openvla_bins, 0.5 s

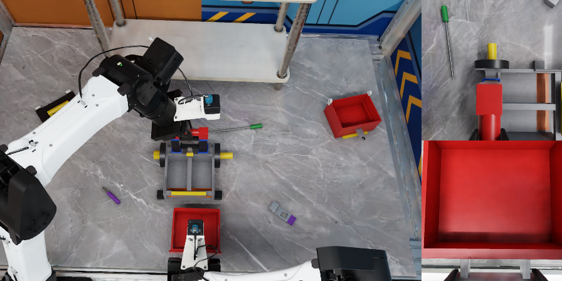R -34 266 796, -2 -2 100, 100 2 2, 60. L -52 -20 820, 45 39 80, 0 90 -44, 16. Camera 890, 2 -43 -90

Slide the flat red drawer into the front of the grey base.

120 124 139 128 129 127 129 128 128 128 128 128 128 4
